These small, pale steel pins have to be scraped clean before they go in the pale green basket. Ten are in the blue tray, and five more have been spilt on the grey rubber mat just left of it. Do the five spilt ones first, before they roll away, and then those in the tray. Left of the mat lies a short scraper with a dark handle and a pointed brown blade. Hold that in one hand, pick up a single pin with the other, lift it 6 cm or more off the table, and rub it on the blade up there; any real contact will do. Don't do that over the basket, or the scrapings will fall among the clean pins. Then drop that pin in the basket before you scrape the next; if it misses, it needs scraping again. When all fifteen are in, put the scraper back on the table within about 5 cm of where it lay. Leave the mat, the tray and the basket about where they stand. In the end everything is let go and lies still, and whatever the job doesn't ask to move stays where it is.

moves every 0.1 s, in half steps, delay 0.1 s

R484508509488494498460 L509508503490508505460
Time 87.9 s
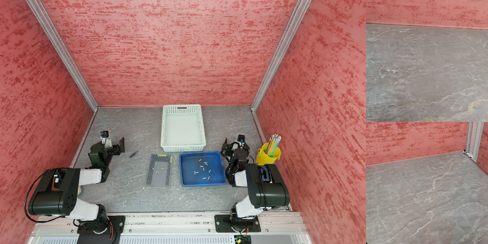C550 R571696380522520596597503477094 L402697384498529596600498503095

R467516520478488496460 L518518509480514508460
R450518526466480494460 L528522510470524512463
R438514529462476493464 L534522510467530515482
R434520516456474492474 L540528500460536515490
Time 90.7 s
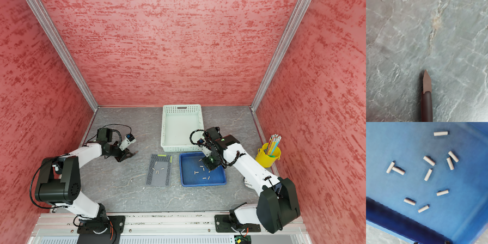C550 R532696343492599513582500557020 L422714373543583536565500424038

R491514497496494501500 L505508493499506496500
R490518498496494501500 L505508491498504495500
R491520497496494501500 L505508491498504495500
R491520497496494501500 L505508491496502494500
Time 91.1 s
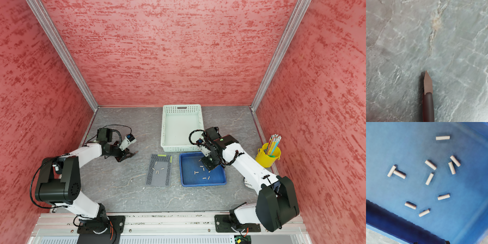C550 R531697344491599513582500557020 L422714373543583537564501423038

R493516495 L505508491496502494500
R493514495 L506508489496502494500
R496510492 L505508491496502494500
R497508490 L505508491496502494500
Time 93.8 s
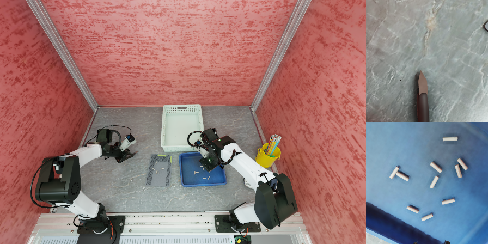C550 R530700343491599511580500560020 L423715372545582536563499422038

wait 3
L497508501497494501500
L497516501497490501500
L499524504497484501500
L497528508499482502500
L495524513503482503500
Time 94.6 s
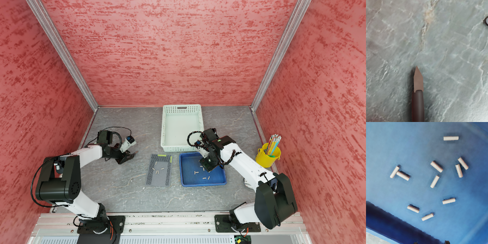C550 R530700343491599511580500560020 L423718371545582535566497425038

L496520516505486504500
L498516516505490504500
L498512516505492504500
L499508515505494504500
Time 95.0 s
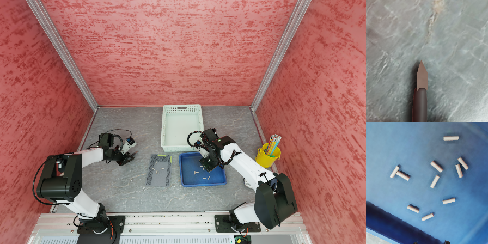C550 R530700343491599511580500560020 L422722371543582537570496428038

L500506513503496503500
L501504509503496503462
L500504506501496503462
L501504504501496504485
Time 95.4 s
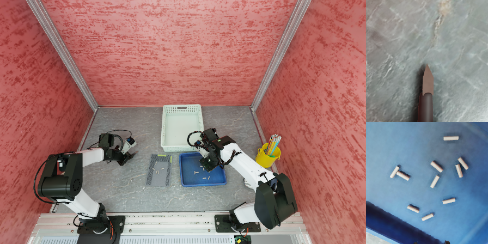C550 R530700343491599511580500560020 L422722372543582539570498429012

L499504502499498504492
L499504502499498504492
L499504502499498504492
L499492502
L499480502
L499458502
L499438502
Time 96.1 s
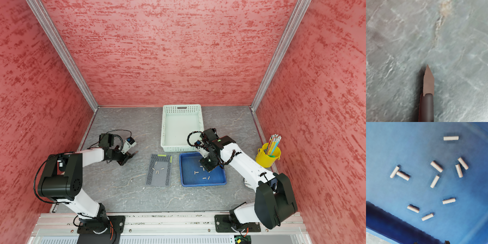C550 R530700343491599511580500560020 L422722372542582539570497429010

L500438511502488494492
L503444520505480485492
L504460523503472474492
L506464525502468465492
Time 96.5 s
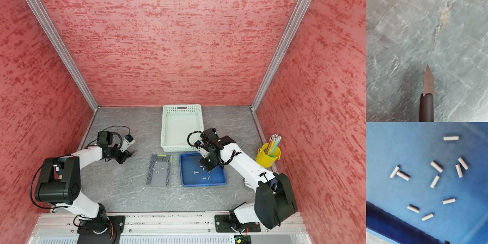C550 R530700343491599511580500560020 L422717372543582538574493433010

L507462528502464458492
L504460529504464455492
L506456530505464453492
L506454530503466452492
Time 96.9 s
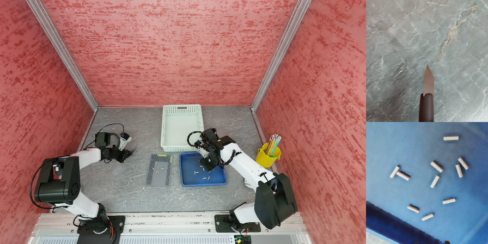C550 R530700343491599511580500560020 L423717373549576543582477447010

R478502503500498500506 L506450530503468450492
R456504505500496500506 L504448529503470450492
R430504511500494500500 L504450525502472454492
R415498522504494501500 L503452522503476456492
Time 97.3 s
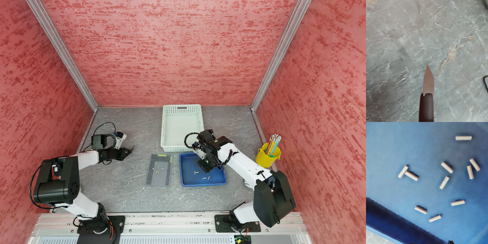C550 R526702341492599508578501562025 L423715374557566549582457463010

R416488531508496503500 L503452522505480463492
R414488532509496503500 L501454520505484463492
R412490530508498503500 L500452517504484465492
R409492528506496502500 L499454515504486465492
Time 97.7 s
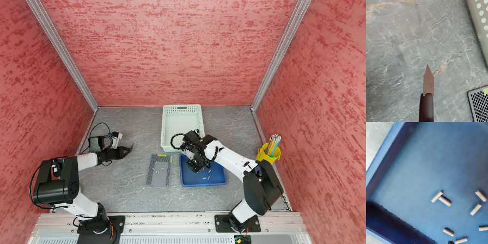C550 R513703342491599505574503567025 L423713375562557554577441474010

R406494530506496500500 L500454513502486465492
R409494528506496500500 L500454513502488465492
R410494525506496500500 L500452513502488465492
R413496523504494499500 L499454508500488464492
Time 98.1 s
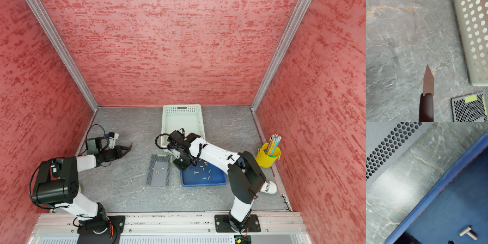C550 R497704345491599505570503572025 L423710375566549556568428483010

R415496522505494498500 L498454506500490466492
R414498520503494497500 L496454505500490466492
R415498518503494497500 L496452505500492466492
R417500517501494496500 L497452501500494464492
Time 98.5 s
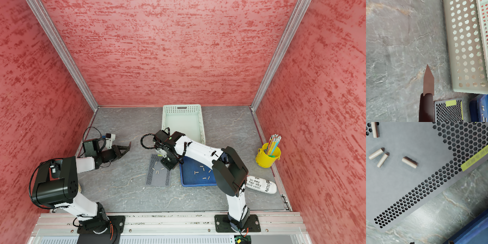C550 R482705347490599505566503575025 L423708374570541559556417492010

R420500515501494496500 L498452499500494466492
R422510514502494494500 L498450495495496460492
R429518512500492494500 L496450492494496459492
R452518508500494494500 L498454495497498467492
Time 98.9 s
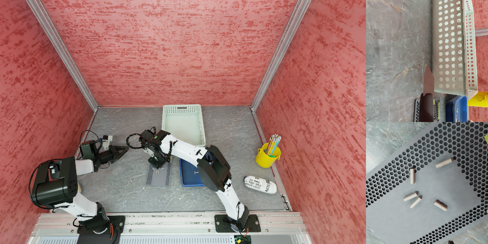C550 R467706349489599504561503579025 L422705372574532560540408500010

R474526507501502496500 L498454489496500464492
R487528506501508496500 L498452487494502464492
R489522507503510499500 L496458488496502469492
R485530505503510499500 L498460489497502473492
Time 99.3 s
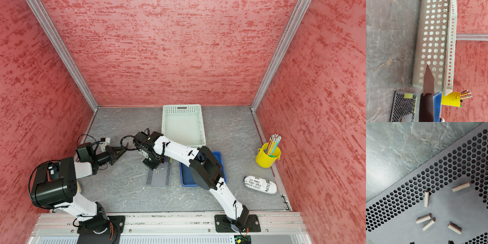C550 R462710349491600503561503579025 L422702370577523559523403508010

R482530508504510501500 L498462487496504475492
R484526509504508501500 L498468489497504480492
R488526509504508501500 L496476492503502486492
R490526509504508499500 L496486494507502494492
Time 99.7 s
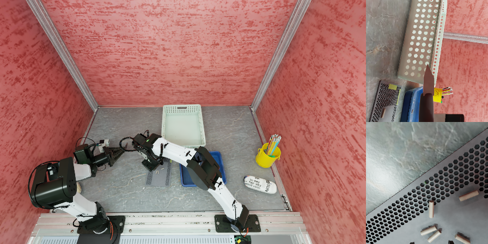C550 R460713349491600503564504577025 L422699367580517558511402514010

R491522507504506499500 L497492497509500499492
R491520507504506499500 L494494500510500502492
R493520508504504499500 L494496500510498502492
R495518509 L494496500510498502492
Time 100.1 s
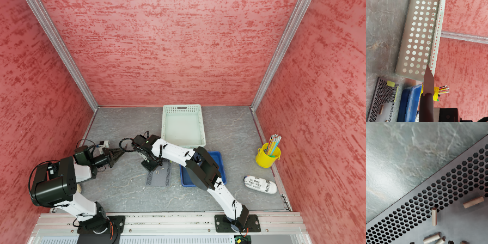C550 R459715349490599503565504576025 L422700366580515558508401514010

R497516508 L494496500510498502492
R497514508 L495492502512500502492
R497512508 L494490504511500504492
R497512508 L496488505509500503492
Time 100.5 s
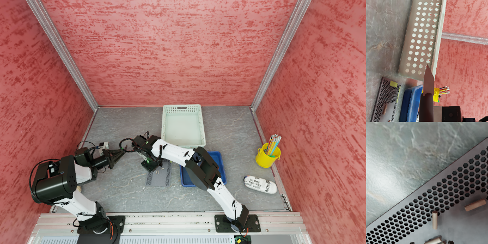C550 R459716349490599503566504575025 L421701366580515559508401514010

R497512508 L496486505509500503492
R497510508 L497486503509500503492
R497510508 L497486503509500503492
R497512508 L497486503509500503492
R497512508 L497486503509500503492
R497512508 L497486503509500503492
R497510508 L497486503509500503492
R497510508 L497488503508500503492
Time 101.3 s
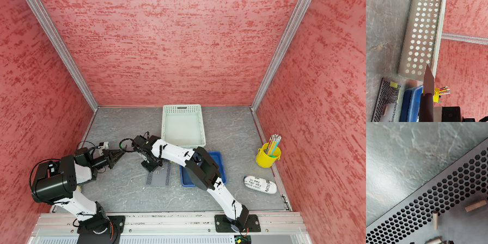C550 R459716349490599503566504575025 L421701366579514559508401513010

R498508506 L497490501508500503492
R497506508 L499490502506500502492
R497504508 L499492502
R499504508 L500492500
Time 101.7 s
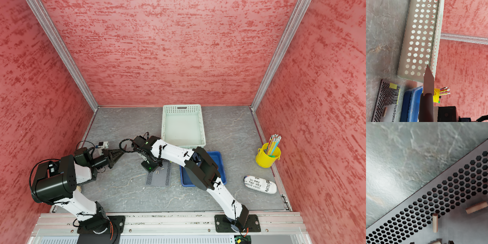C550 R459717349490599503566504575025 L421701366579514560509401512010

R499504508 L500492500
R500504506 L500494500
R500504506 L500492500
R500504506 L500492500
R500504506 L500492500
R500504506 L500494500
R500504506 L500494500
R499504504 L500494500
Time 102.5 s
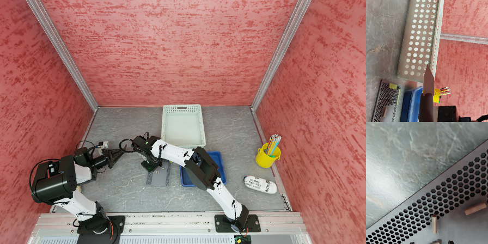C550 R459717349490599504566503575025 L421700366579514560509401511010

R499504504 L500494500
R499504504 L500494500
R499504504 L500494500
R501512509 L500494500
R502520513501500498500 L500494500
R502524511499498497500
R504526512
R504520508499498497500
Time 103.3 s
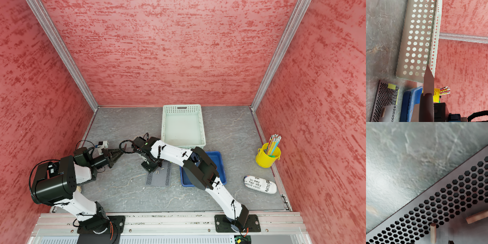C550 R459720350492600504566503575025 L421700366579513560509401510010

R504514508
R504512508499498497500
R506514507
R506516507499498496500
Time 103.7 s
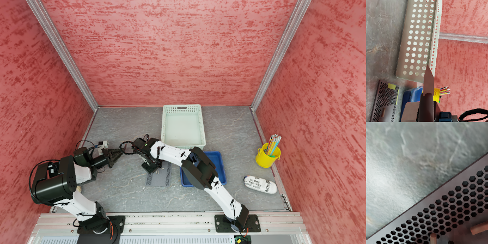C550 R459722350492600503566503575025 L421700366579513560509401510010

R509522505498498495500
R509522503498498495500
R510524502496496494500
R509524503496496494475
R509524503496496494475
R505524498495496496491
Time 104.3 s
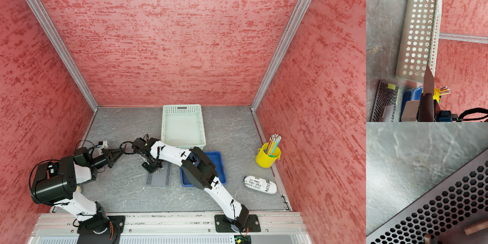C550 R459722350493600504566501575006 L421700366579513560509401510010

R507524498495498496500
R507524498495498496500
R507524498495498496500
R507502498 L509500499500504500492
R508482496496496499498 L516500497500506500492
R520456492499496502498 L532500495500512500492
R529428489504496506498 L541500492500516500492
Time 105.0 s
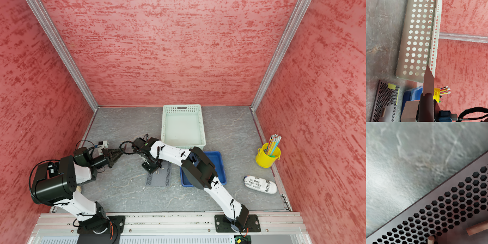C550 R459722350493600504566502575003 L421700366579513559509401510010

R537412486505496508498 L548500490500518500492
R546394485510498514498 L552500487498518499492
R550384486513498517498 L556502486498520499492
R557386485514498520498 L561502484498522499492
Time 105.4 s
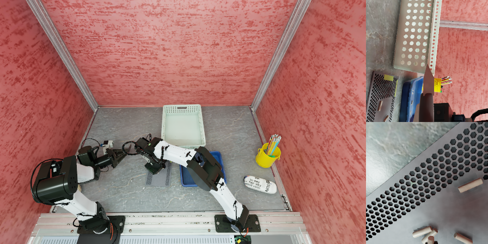C550 R466716346494600503565501576003 L428699364584513552510401508010

R536408496515498518498 L545502487498516499492
R537416497515496518498 L546502485498516499492
R543422492515496518498 L554502481498520499492
R561418486515496518498 L567502473498524499492
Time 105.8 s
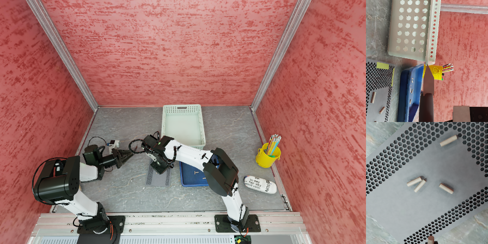C550 R473706343488599507564502577004 L436699362589513544511401507010

R541420492515498518498 L550502480498518499492
R536418496516498521498 L554502475498520499492
R537424492517496519498 L563502468496524499492
R545436489513496516498 L569504463496526499492
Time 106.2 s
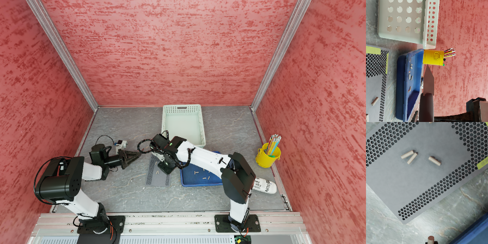C550 R481698340483598511564502577004 L444699358593513533512401505010

R522452497512494515498 L569504457496528499492
R498474506510494512498 L568504455496528501492
R486492508507492509498 L560506458494524500492
R485498507507492509498 L556506457494524500492
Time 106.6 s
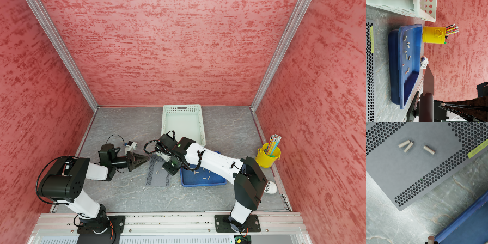C550 R485695339480597514563501578004 L455699351598512518512401502010

R483498506507492509498 L547506460496522501492
R483500506506494507498 L544506461496520501492
R485496505504494506498 L532506471496514501492
R485494505504496506498 L526506475496512501492
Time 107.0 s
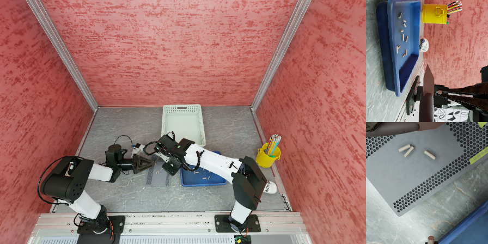C550 R484697340479596515561501579004 L463699345599512507512401501010

R488492504506496507498 L523506477496510501492
R489490502505496508498 L523506477496512501492
R489490502504494506498 L523506479495510502492
R489490500504494506498 L520506482495508502492
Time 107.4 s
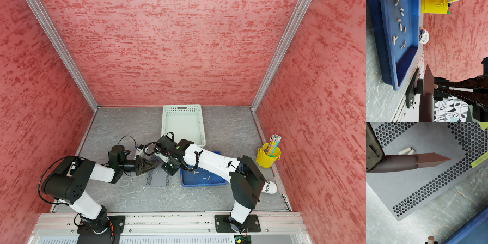C550 R483698340478596516561501579004 L466699342599512501512401500010

R489488502504496506498 L516506485495508502492
R489488502504496506498 L516504487496506501492
R489488502504496506498 L516504487496506501492
R489490500504496506498 L516502487497508501492
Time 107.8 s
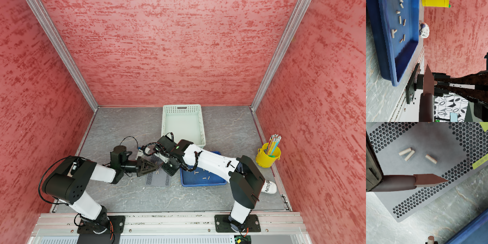C550 R483698341478596515560501580004 L468699340599513498513401500010

R491488501504496506498 L512504490496506501492
R491486501504496506498 L509504493
R493488502504496506498 L508504495
R494488500504496506498 L508504496
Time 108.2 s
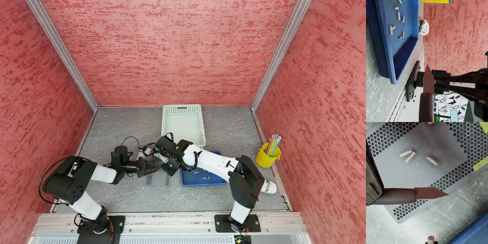C550 R482698341478596516560501580004 L468699339599513496513401500010

R494488500504496506498 L508504496
R494486500504496506498 L508504496
R494484500504496506498 L508504496
R494484500504496506498 L508504496
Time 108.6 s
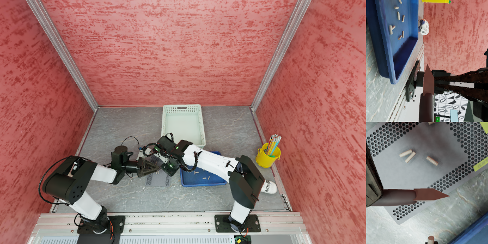C550 R482699341478596516560501580004 L468699339599513496513401500010

R496484501502496505498 L508504496
R496486501502498505498 L505504498
R496484501502498505498 L504504501
R496484501 L501504503
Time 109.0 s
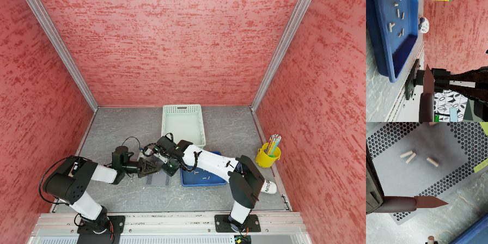C550 R482699341477596516559501580004 L469699338599513495513401501010

R496484501502498505498
R496486501
R496484501
R490492503502498505498
R485498507504498506498
R482502508504498506498
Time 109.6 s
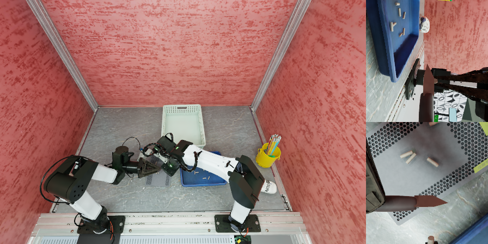C550 R482699341477596516559501580004 L469700338599513495513401502010

R480504508502498505498
R473496516507498511498
R464484523511498517498
R461476524514498520498
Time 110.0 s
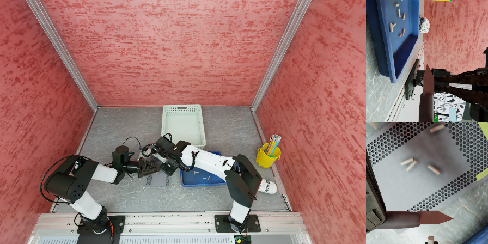C550 R480700342476595517559501581004 L469700339599513495513401502010

R464474523512498519498
R472478518510498514498
R472478519510498514498
R473478520510498514498
R473478520510500514498
R475474523511500517498
R478470526511500517498
R481468527511502517498
R483464528511502517498
R495464532512506515498
R504464536510508514498
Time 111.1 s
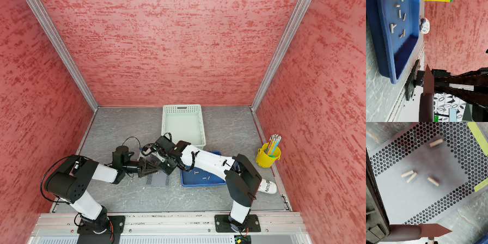C550 R478700344473594519559501580003 L469700339599513495513401502010

R514462543510510512498
R523462547509514512498 L499498496
R530458558509510510498 L499500496
R534452564510504508498
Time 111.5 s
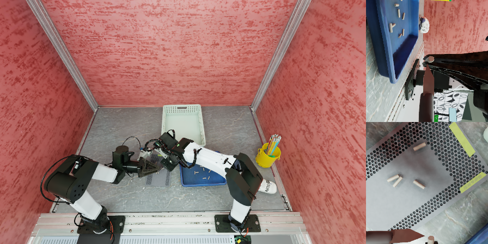C550 R481700349473594521564501577003 L469700339599512495512401502010

R534450576509498505498 L496502505499496502492
R529448585509496503498 L491502512499492502492
R522458578506492500498 L488502515499492502492
R519476575502490494498 L478502524499486502492
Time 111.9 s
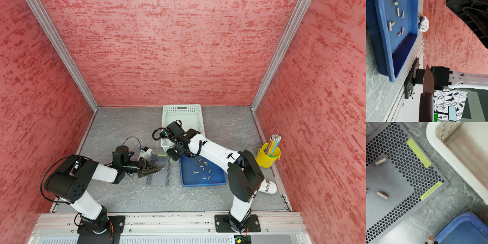C550 R487695362473593526566498575004 L469699338599512494512401502010

R518486573500490494498 L469502533499482502492
R515486576500490494498 L462502539501478503492
R517490576500490494498 L456502544499476502492
R516494578500490494498 L451502546499474502492
